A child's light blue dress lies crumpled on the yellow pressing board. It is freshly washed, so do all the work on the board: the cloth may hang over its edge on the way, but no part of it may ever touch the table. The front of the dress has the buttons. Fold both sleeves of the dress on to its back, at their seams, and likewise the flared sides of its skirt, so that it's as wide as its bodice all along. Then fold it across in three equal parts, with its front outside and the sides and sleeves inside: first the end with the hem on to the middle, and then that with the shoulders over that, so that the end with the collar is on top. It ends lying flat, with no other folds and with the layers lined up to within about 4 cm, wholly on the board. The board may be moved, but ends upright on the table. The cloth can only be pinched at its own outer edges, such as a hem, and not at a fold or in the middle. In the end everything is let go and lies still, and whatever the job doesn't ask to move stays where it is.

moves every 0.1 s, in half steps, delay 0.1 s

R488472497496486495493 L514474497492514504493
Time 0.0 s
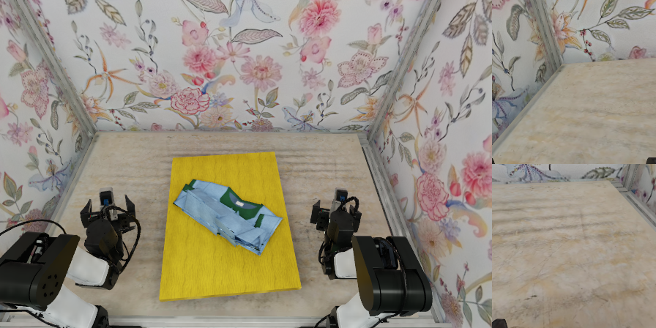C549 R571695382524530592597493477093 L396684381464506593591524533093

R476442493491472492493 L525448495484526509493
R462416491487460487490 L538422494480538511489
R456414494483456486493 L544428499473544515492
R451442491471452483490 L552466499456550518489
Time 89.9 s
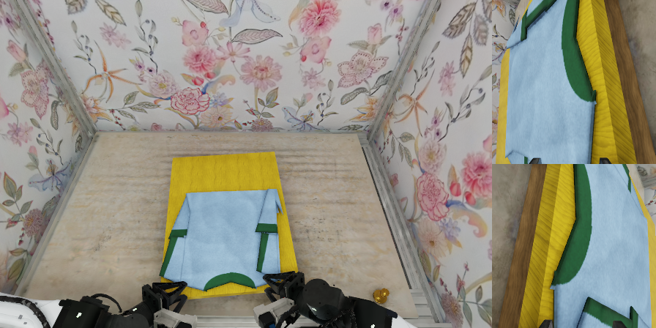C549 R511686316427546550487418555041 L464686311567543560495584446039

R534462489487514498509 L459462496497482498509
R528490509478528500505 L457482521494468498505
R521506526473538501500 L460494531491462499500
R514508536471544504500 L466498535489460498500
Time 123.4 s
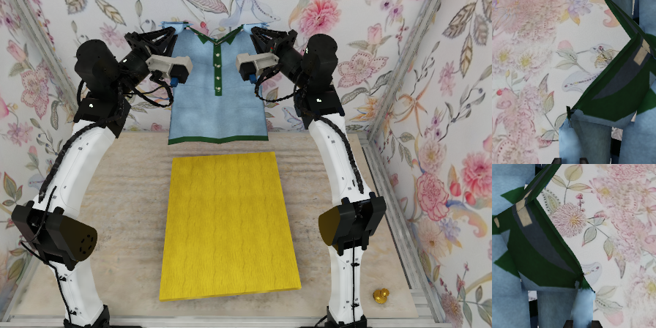C549 R502577425431474568513404476011 L461576422563470571514595528011

R502496497 L501506503
R502496497
R504496498
hold
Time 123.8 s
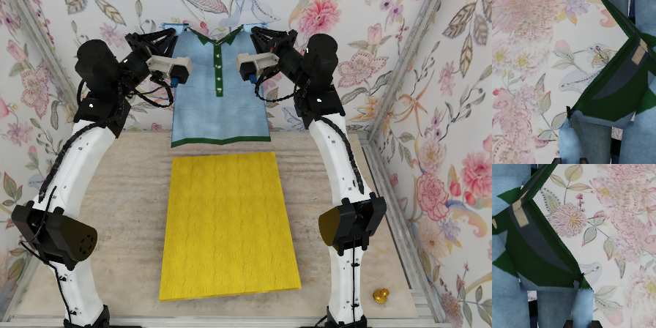C549 R502577424431474568513404476011 L461577422563471572513595527011

hold
hold
hold
hold
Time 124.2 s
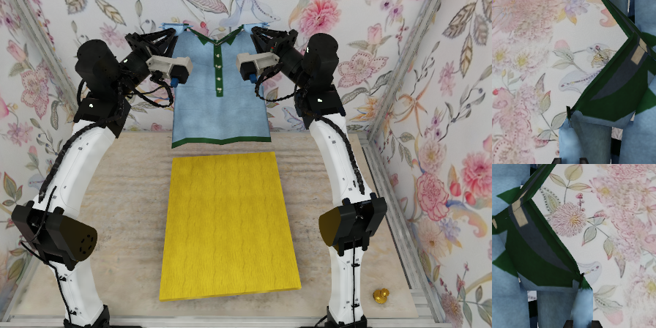C549 R502577424431474568513404476011 L461577422563471572513595527011

hold
hold
hold
hold
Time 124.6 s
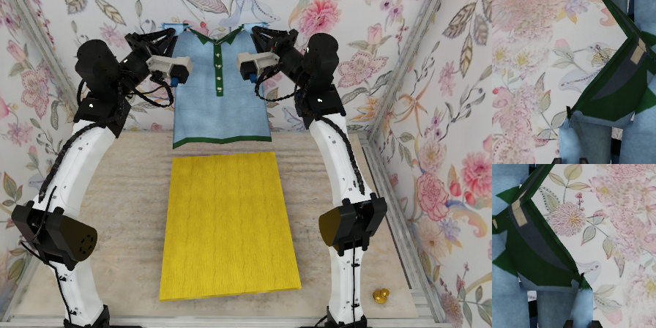C549 R502577424432474568513404476011 L461577422563471572514595527011

hold
hold
hold
hold
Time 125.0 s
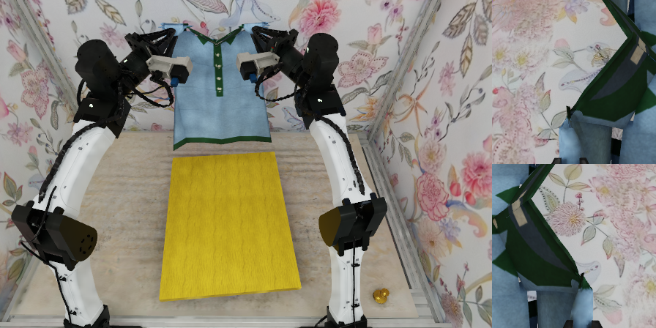C549 R502577424432474568513404476011 L461577422563471572514595527011

hold
hold
hold
hold
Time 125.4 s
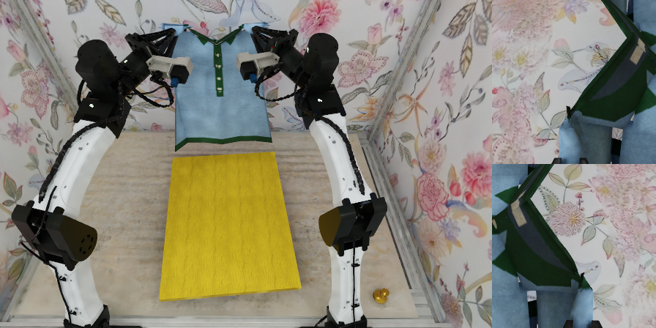C549 R502577424432474568513404476011 L461577422563471572513595527011

hold
hold
hold
hold
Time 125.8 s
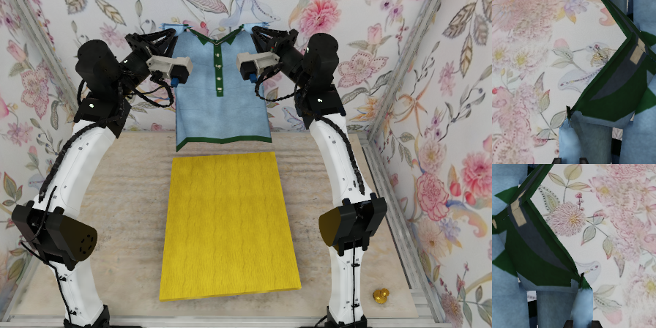C549 R502577424432474568513404476011 L461577422563471572513595527011

hold
hold
hold
hold
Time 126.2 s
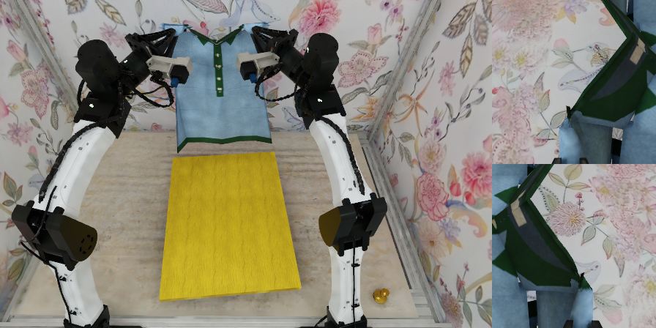C549 R502577424432474568513404476011 L461577422563471572513595527011

hold
hold
hold
hold
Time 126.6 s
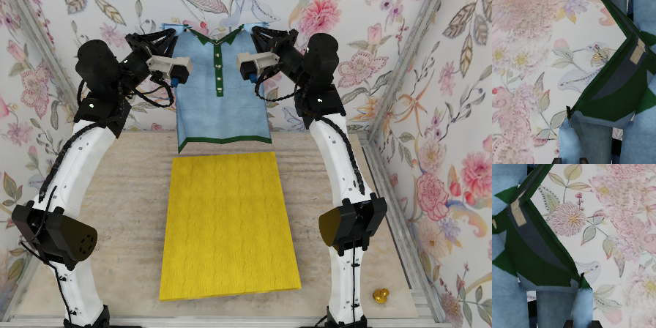C549 R502577424432474568513404476011 L461577422563471572513595527010

hold
hold
hold
hold
